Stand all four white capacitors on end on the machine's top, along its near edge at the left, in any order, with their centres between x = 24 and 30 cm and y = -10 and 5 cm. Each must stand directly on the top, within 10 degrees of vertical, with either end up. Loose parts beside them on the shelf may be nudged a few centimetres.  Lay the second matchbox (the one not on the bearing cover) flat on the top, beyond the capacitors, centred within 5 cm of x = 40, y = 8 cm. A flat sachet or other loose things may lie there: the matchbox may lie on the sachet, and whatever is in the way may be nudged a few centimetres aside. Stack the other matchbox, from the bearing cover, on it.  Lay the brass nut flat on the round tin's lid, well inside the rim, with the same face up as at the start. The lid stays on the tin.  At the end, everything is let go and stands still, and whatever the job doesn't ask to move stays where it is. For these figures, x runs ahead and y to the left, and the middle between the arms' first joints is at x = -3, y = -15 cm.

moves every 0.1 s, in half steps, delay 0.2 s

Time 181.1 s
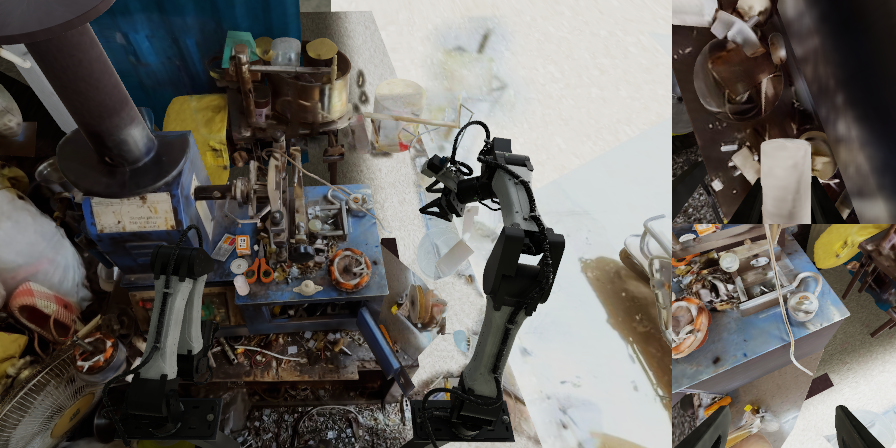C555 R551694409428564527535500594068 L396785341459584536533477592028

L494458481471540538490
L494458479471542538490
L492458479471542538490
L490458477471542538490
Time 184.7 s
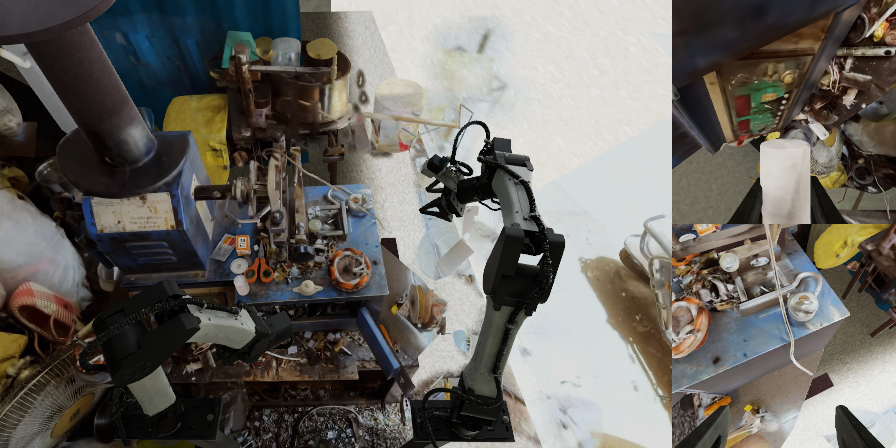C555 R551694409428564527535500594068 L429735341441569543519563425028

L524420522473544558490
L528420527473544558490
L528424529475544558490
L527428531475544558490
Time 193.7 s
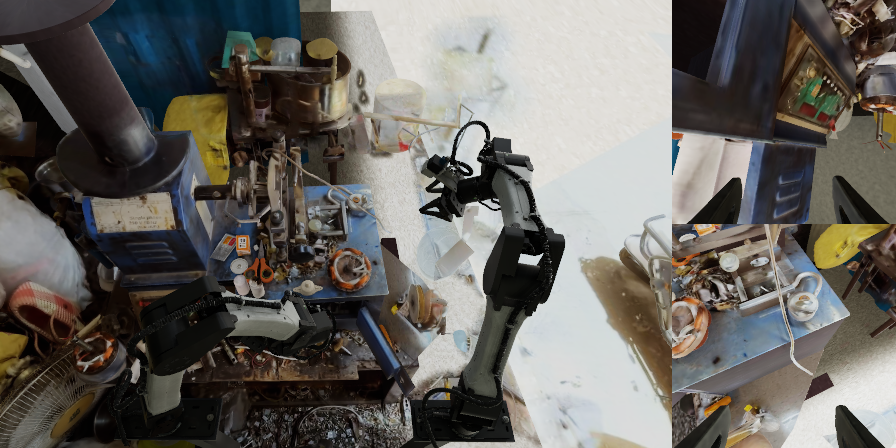C555 R551694409428564527535500594068 L441730345439562549450517415059

L471544491500474452500
L476538494500478458500
L474540500500478456495
L479544506502478452495
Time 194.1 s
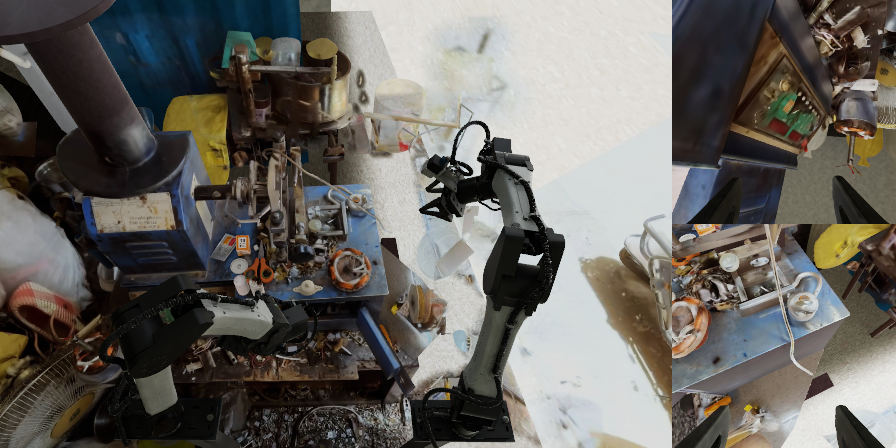C555 R551694409428564527535500594068 L429736342442571539468524408059

L486536505502482456500
L481536510504480456500
L484540519508480453500
L490534517508484459500
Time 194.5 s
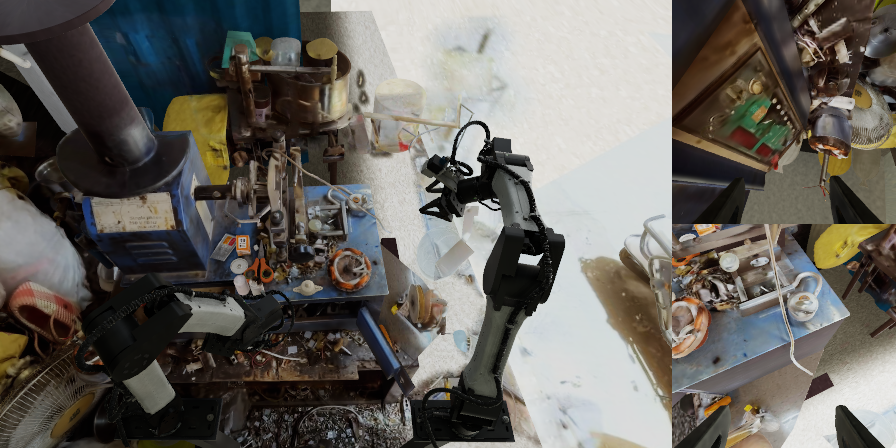C555 R551694409428564527535500594068 L421741342446578532482527405055

L486536521510484457500
L488538527512484451500
L496530526514488457500
L492530525514488459500
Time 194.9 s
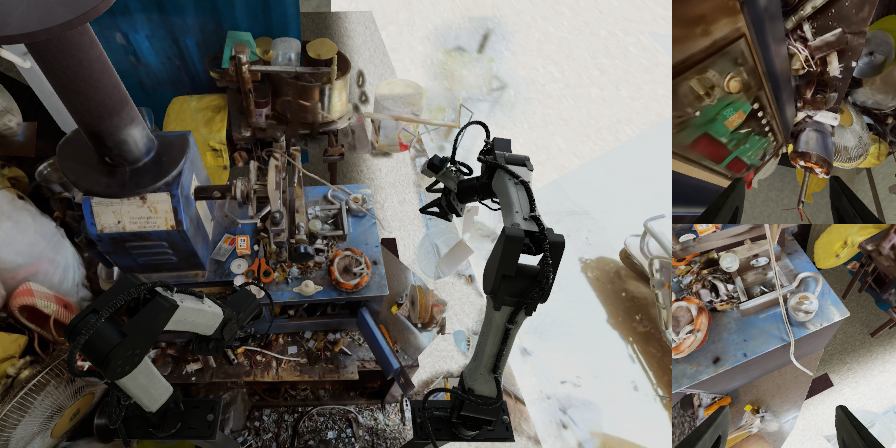C555 R551694409428564527535500594068 L410749340453585523504528404055

L494536528514490459500
L488534525512488461500
L476536524514486459500
L475540528518486455500
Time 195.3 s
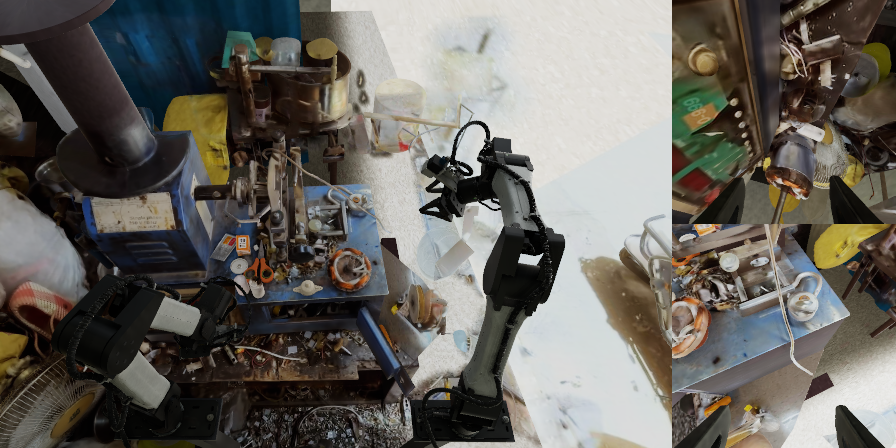C555 R551694409428564527535500594068 L403753339459589519518528406055

L487528531519492464500
L487528535523494462495
L480528542528494458495
L485520537525494464500
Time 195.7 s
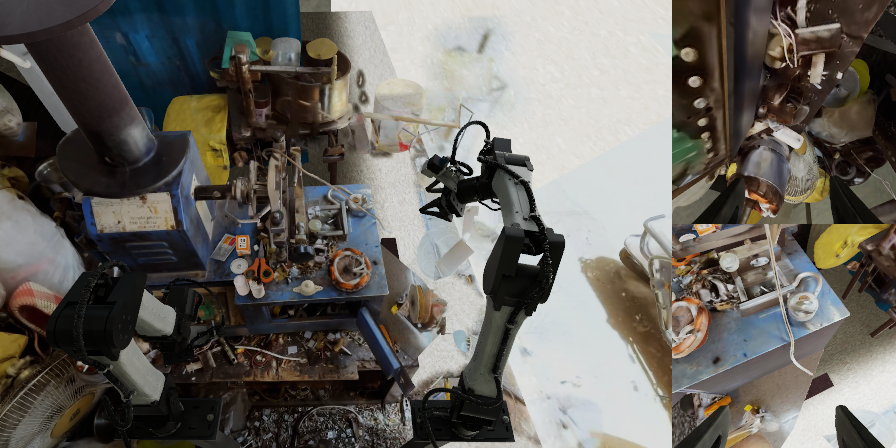C555 R551694409428564527535500594068 L394760337471594515536525410052

L476518542531494467500
L473518554537496467500
L474514548533494471500
L464516545537494471500
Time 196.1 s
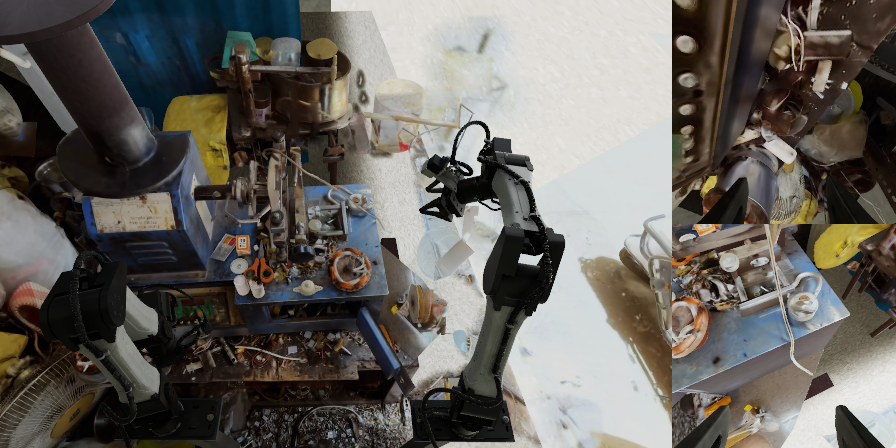C555 R551694409428564527535500594068 L388765335481597516550524417051

L457514554543494472500
L461510553540496477500
L454512548542494480500
L452516546546492478500
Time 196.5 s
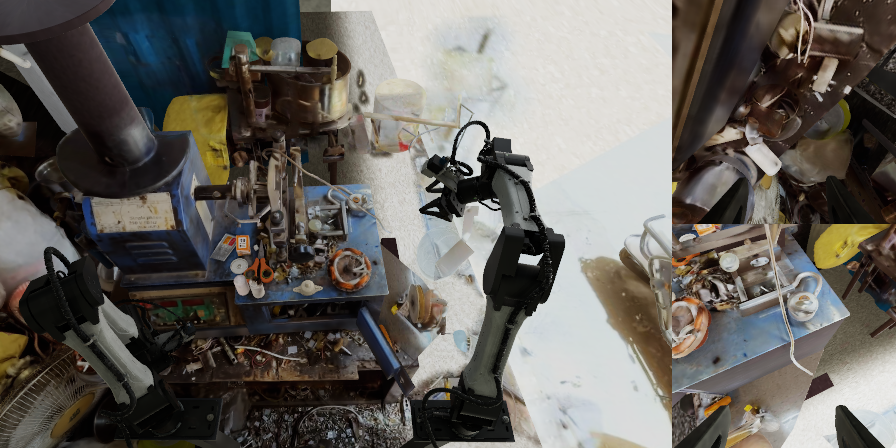C555 R551694409428564527535500594068 L380771332491598519566520427051

L458512542542494482500
L448514538546490484495
L446514537549490486495
L456510538545494490500
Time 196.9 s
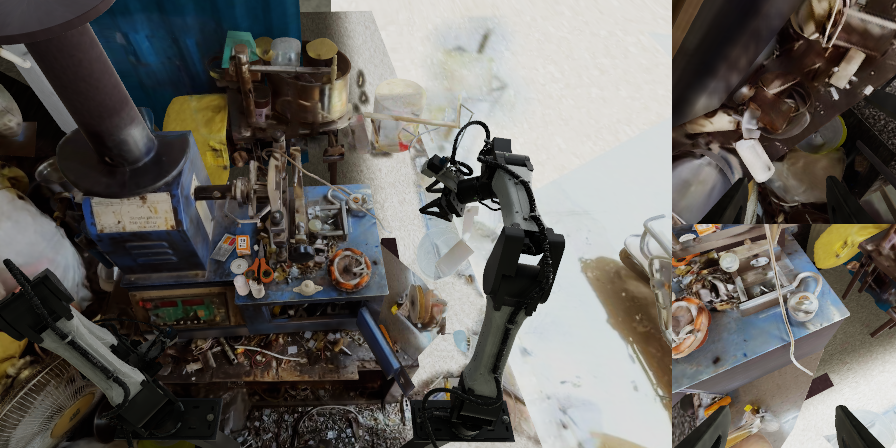C555 R551694409428564527535500594068 L374776331498596528575520437049

L451510528545488494500
L453510528546488498500
L461506529542492500500
L458506520536490503500
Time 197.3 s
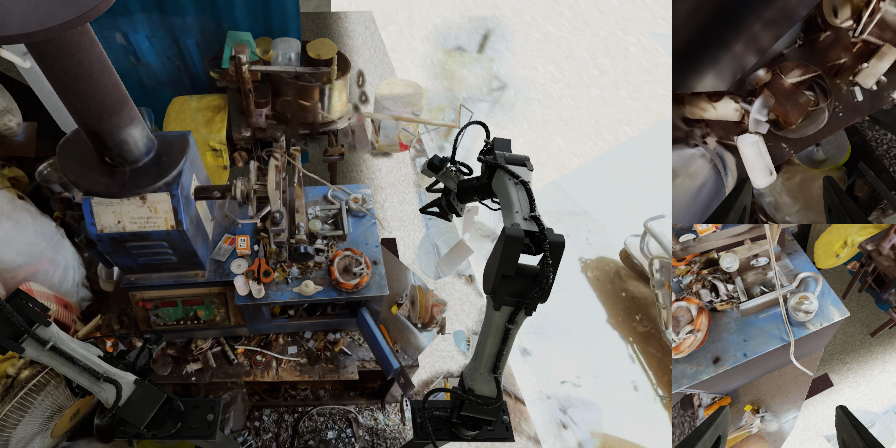C555 R551694409428564527535500594068 L369782328500592539584521449047

L462500523533494509500
L464504519529494509500
L470498519527496508500
L466494525527496508500
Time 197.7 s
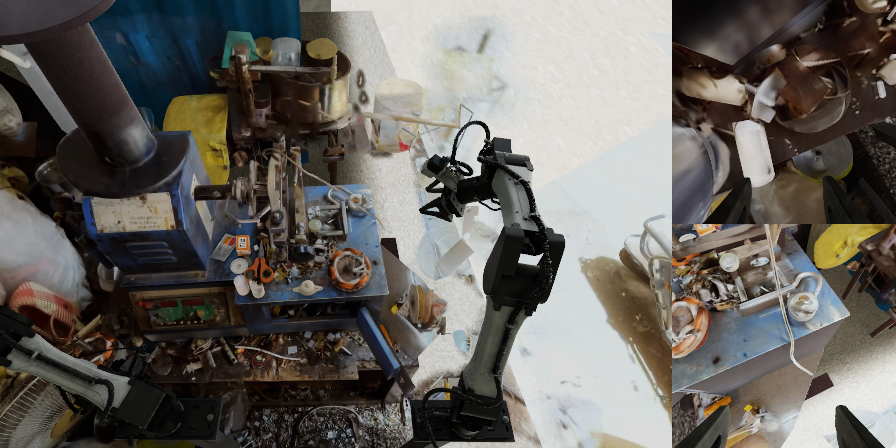C555 R551694409428564527535500594068 L365787324497590544589522461047

L465492529529496511500
L465492527529496509500
L471488528527498508500
L473486528527498508500
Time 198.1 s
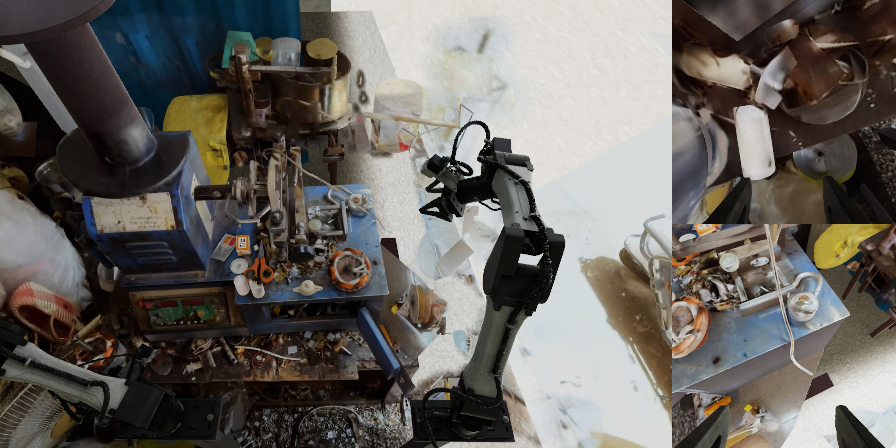C555 R551694409428564527535500594068 L362789323493588547590525466047

L473488530529498509500
L478490526524498506500
L482488524520500506500
L484482527517502508500
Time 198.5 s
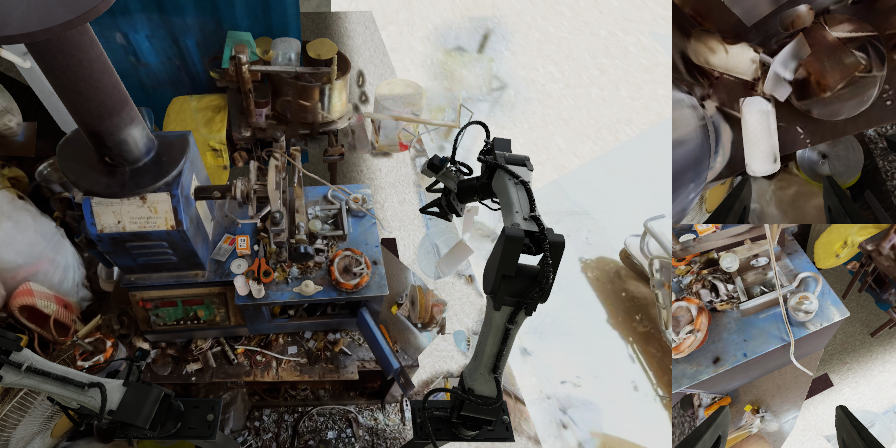C555 R551694409428564527535500594068 L361791323491587549591527470047

L483482529518504506500
L486482527518504506500
L488482527518504506500
L486482527518504506500
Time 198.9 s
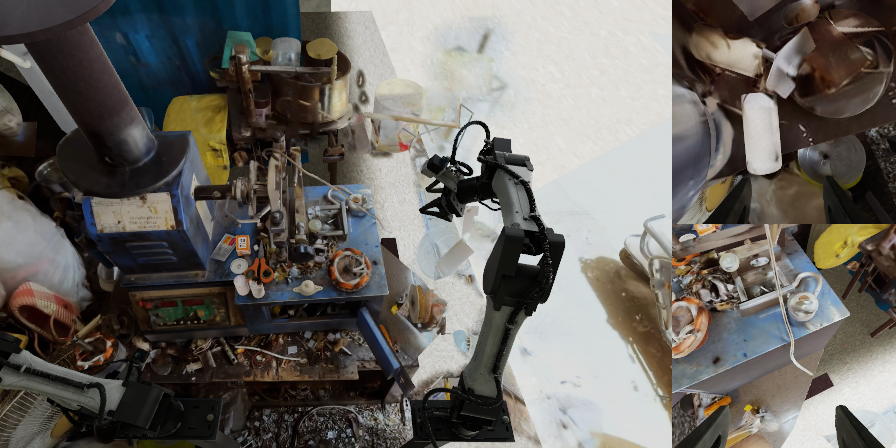C555 R551694409428564527535500594068 L360791323490586549591528470047

L486482527518504506500
L488482527518504506500
L488482527518504506500
L488482527518504506500
L488482527518504506500
L488482527518504506500
L488484525518504504500
L492486521514502503500
L492490517510502501500
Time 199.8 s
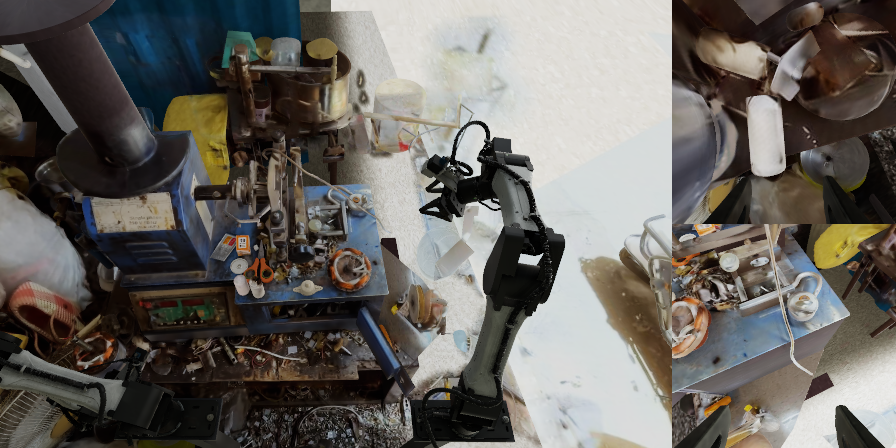C555 R551694409428564527535500594068 L359790324489584552591530470047

L495492514508502501500
L497492512508500501500
L497494510508500501500
L497494510506500501500
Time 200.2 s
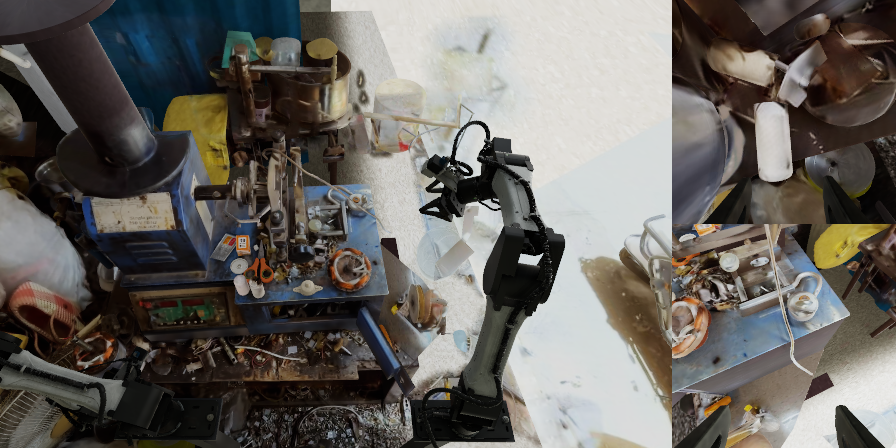C555 R551694409428564527535500594068 L359790325489584554590531470047

L499494510506500499500
L501494508
L501494508
L501496508
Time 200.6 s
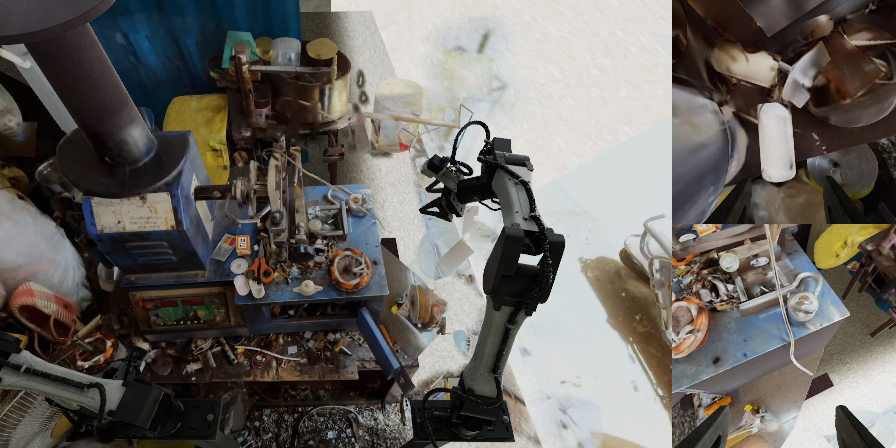C555 R551694409428564527535500594068 L359789325488583554590532470047

L501496508
L501496508
L501494508
L501494508
L501496508
L499496506
L499496506
L499496506
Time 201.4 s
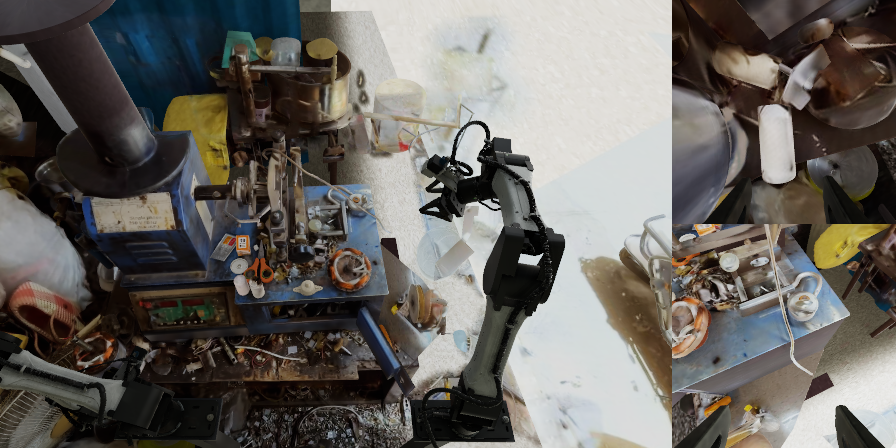C555 R551694409428564527535500594068 L359789325489583555590532471047

L499496506
L499496506
L499496506
L500498504
L500498504
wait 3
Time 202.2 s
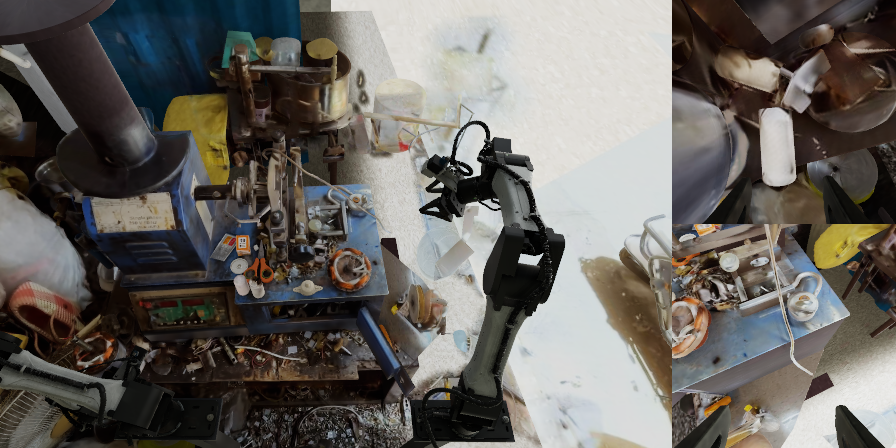C555 R551694409428564527535500594068 L359789326489582556590532471047

L493510507504502500500
L491520515508502501500
L490532519510500501500
L490534519510500501500
L493522515508500503500
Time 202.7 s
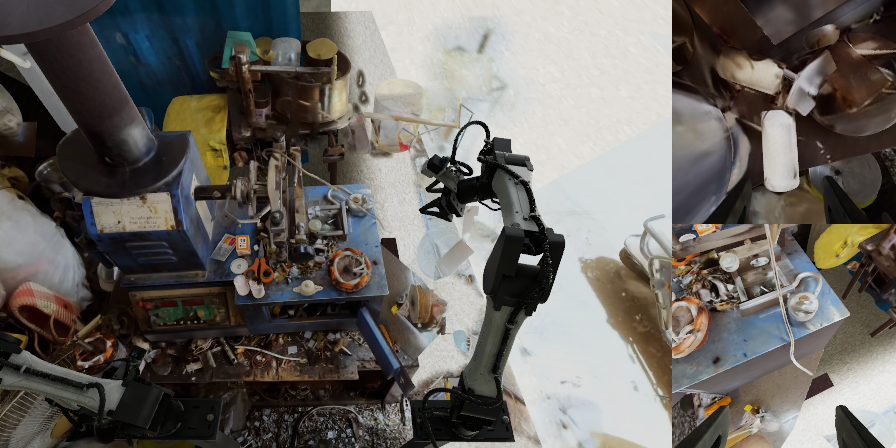C555 R551694409428564527535500594068 L357792327489581558590532472047

L495516516508500503500
L495516516508500503500
L495518516508500503500
L497516514508502501500
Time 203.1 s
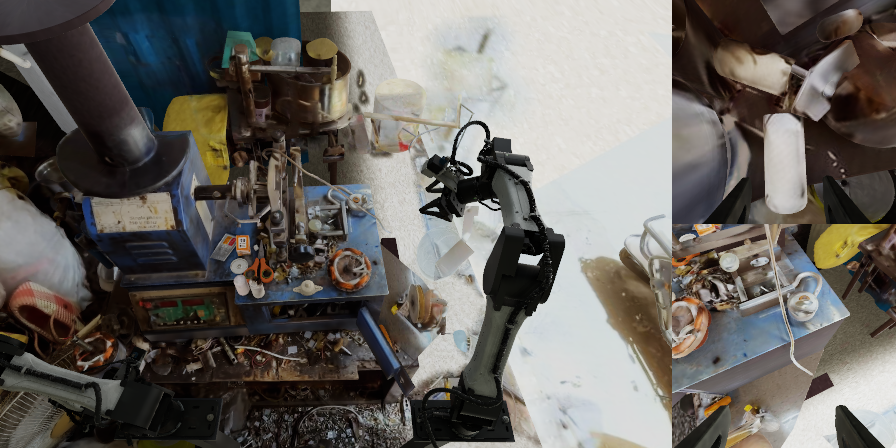C555 R551694409428564527535500594068 L355796329487578561591534475047

L497512514506502501500
L497512514506502503500
L499514514506502501500
L503514512
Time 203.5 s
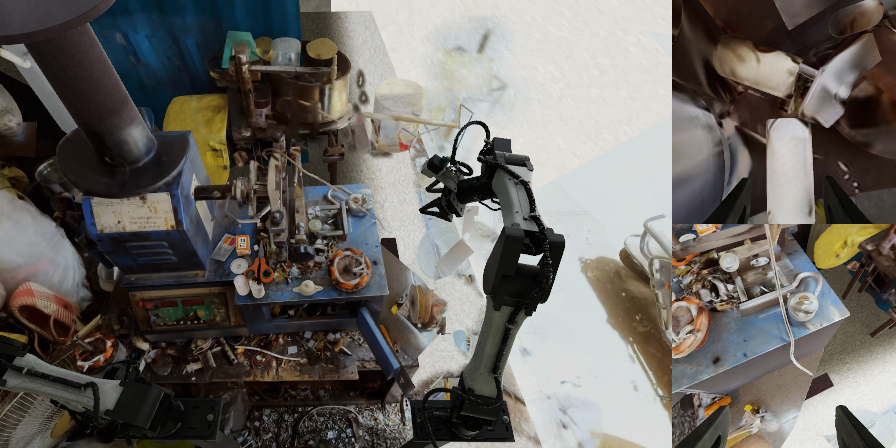C555 R551694409428564527535500594068 L354797330487576563590535476047

L501510510
L503504508
L505504507
L508504505
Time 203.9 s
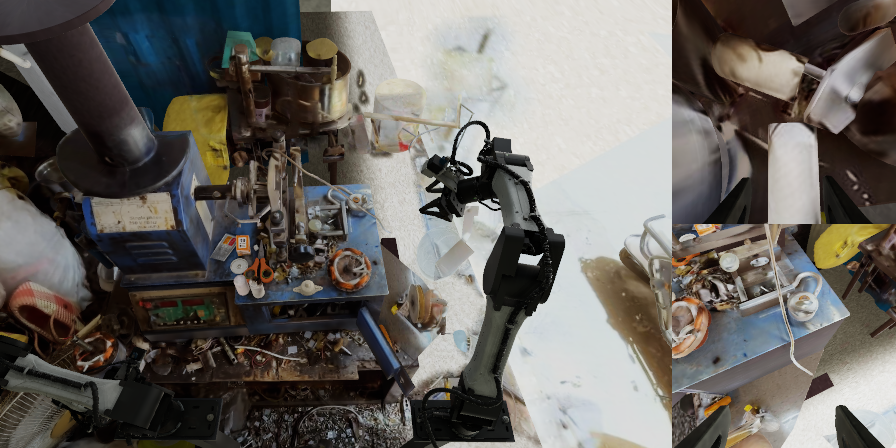C555 R551694409428564527535500594068 L353799331487575565591536477047

L506504505
L506504503
L506504503
L508504503
L508504503
L508504503
L506504503
L508504503
L506504503
L506504503
L506504503
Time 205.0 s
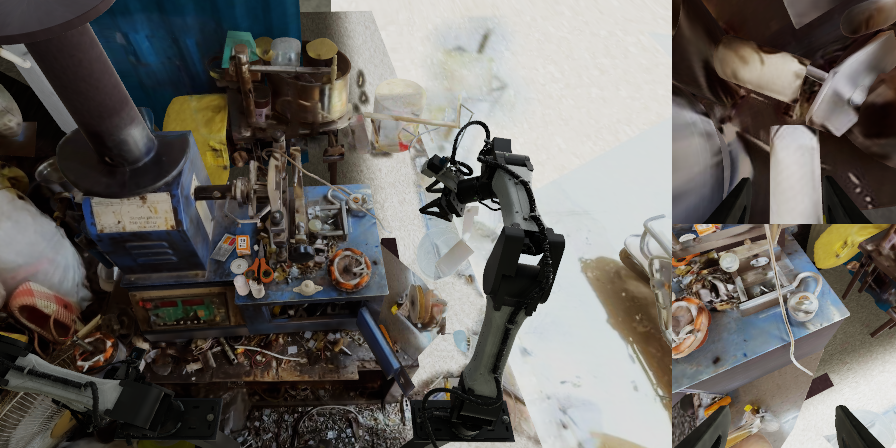C555 R551694409428564527535500594068 L353799331487575565590536477047

L506504503500502500493
L506504503500502500493
L506504503500502500495
L504502502
L504502502
hold
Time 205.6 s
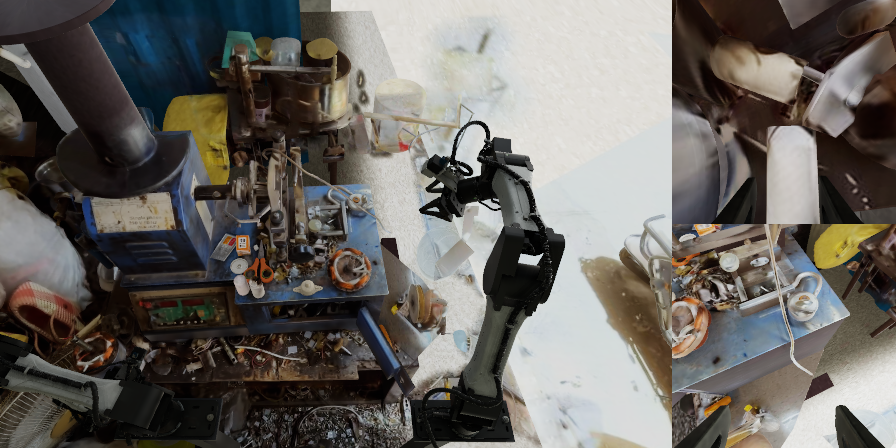C555 R551694409428564527535500594068 L354799331487575565591535477039

L502502502500500502493
L502502502500500502493
L502502502500500502486
L502500500500500500486
L500500500500500500486
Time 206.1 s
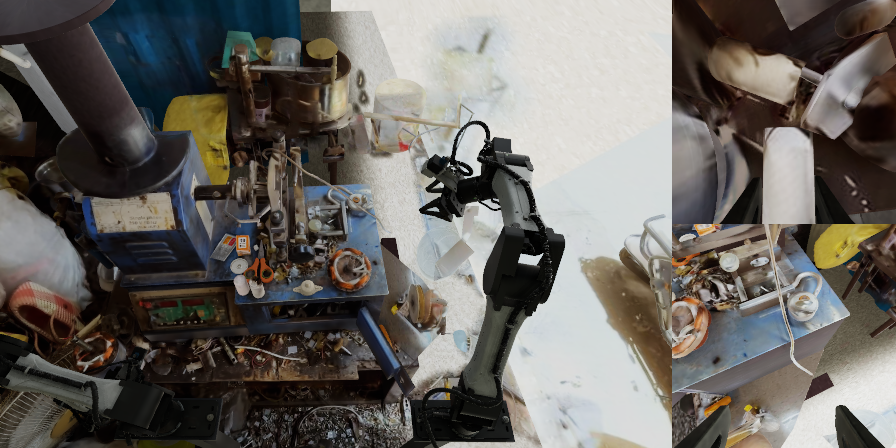C555 R551694409428564527535500594068 L354799332487575565590536477030

L502500500500500500493
L502500500500500500493
L502500500500500500493
hold
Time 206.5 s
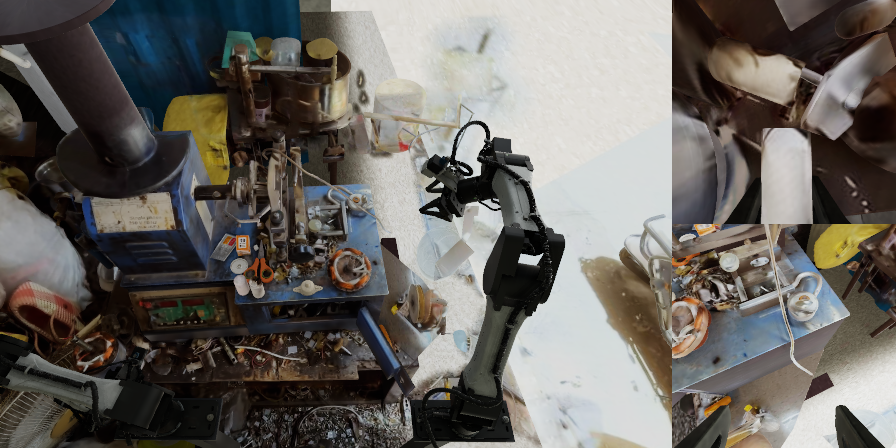C555 R551694409428564527535500594068 L354799332487575565590536477030

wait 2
L499476490
L496452480
L504432476
L504416476500504504490
L517416493489516507490
L536422505477528506490
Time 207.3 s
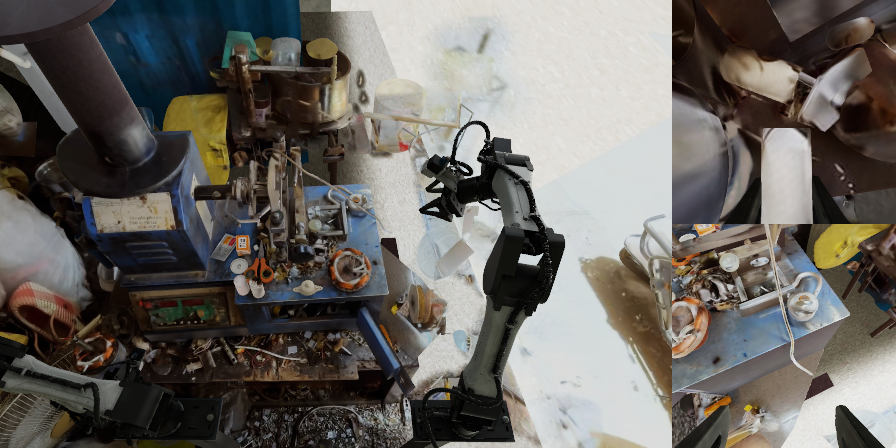C555 R551694409428564527535500594068 L355792329486575565590536478030

L545426516469534507490
L548434522465538507490
L553444513459536506490
L556450503455532506490
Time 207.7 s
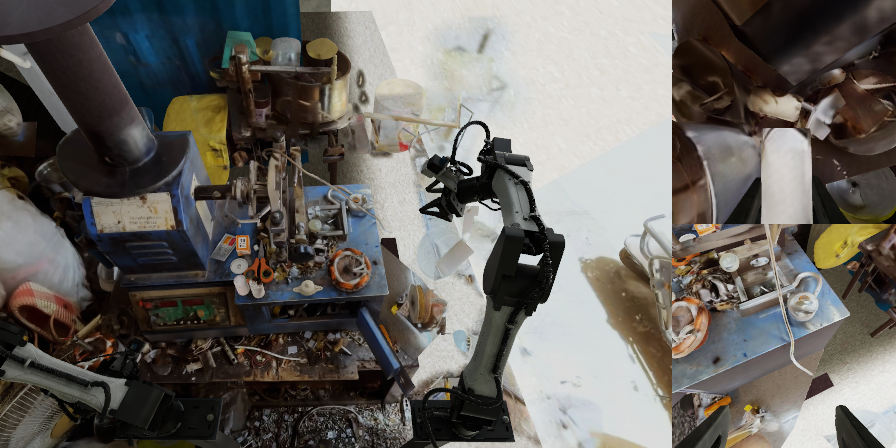C555 R551694409428564527535500594068 L360777335493579560582539458030

L565450492453530510490
L572450484453528514490
L578450477454526518490
L577452475456524522490
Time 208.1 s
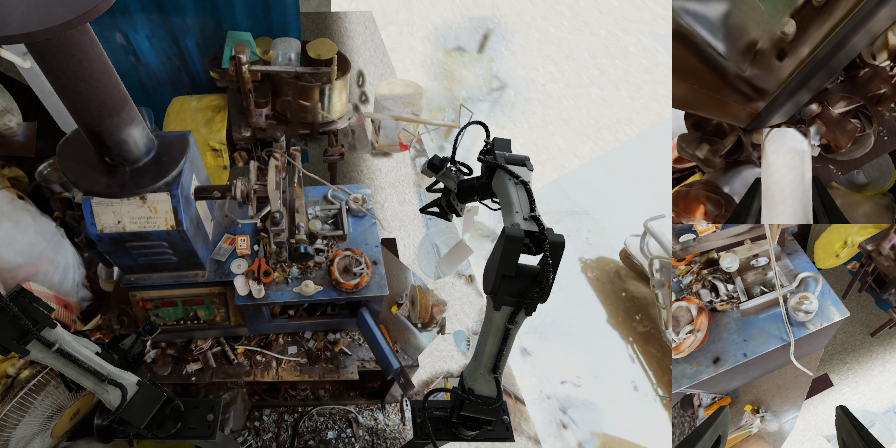C555 R551694409428564527535500594068 L371767340498587548568537437030

L575452473459524526490
L568452476463522531490
L566454476465520535490
L562456475467518537490
